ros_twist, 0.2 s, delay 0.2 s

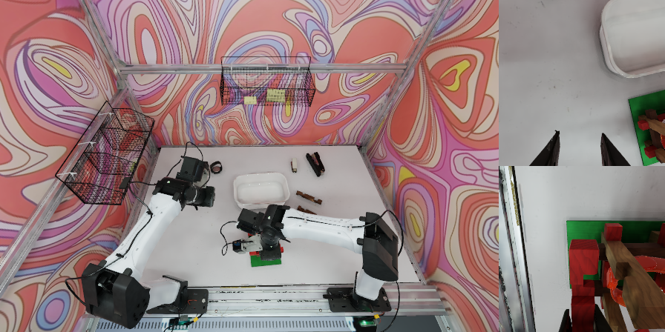R 139 2 106, 0 1 -100, 100 8 0, 16. L 295 212 204, 44 -17 -88, -15 -98 12, 33. Camera -121 64 885, 64 0 -77, -1 -100 0

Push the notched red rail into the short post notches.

right_twist: {linear: {x: 0.002, y: -0.002, z: -0.002}, angular: {x: 0.00, y: 0.00, z: 0.00}}
right_gripper: {position: 0.000}
left_twist: {linear: {x: 0.000, y: 0.000, z: 0.000}, angular: {x: 0.00, y: 0.00, z: 0.00}}
left_gripper: {position: 0.034}
